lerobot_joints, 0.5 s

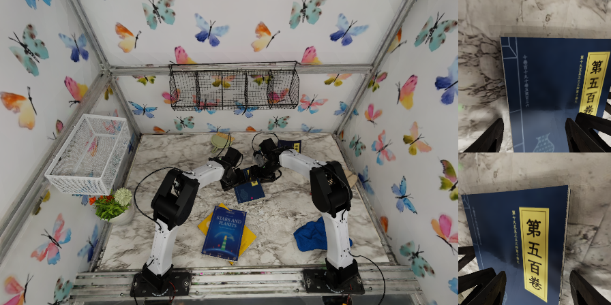R joints 26 128 96 -44 -19 16, 414 -67 27, 8 40 -91, 17 -91 -39, 67. L joints -33 122 87 -32 10 -48, 396 19 28, 23 -34 -91, 18 -90 39, 66. Camera -122 64 878, 64 -1 -77, -2 -100 0
{"right_j1.pos": 25.8, "right_j2.pos": 127.5, "right_j3.pos": 95.8, "right_j4.pos": -44.2, "right_j5.pos": -19.0, "right_j6.pos": 16.4, "right_grip.pos": 71, "left_j1.pos": -32.9, "left_j2.pos": 122.3, "left_j3.pos": 86.7, "left_j4.pos": -31.5, "left_j5.pos": 10.0, "left_j6.pos": -48.2, "left_grip.pos": 70}

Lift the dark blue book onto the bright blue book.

{"right_j1.pos": 27.2, "right_j2.pos": 128.2, "right_j3.pos": 96.2, "right_j4.pos": -43.9, "right_j5.pos": -18.3, "right_j6.pos": 17.5, "right_grip.pos": 45, "left_j1.pos": -34.0, "left_j2.pos": 124.2, "left_j3.pos": 89.5, "left_j4.pos": -32.6, "left_j5.pos": 8.9, "left_j6.pos": -49.2, "left_grip.pos": 45}
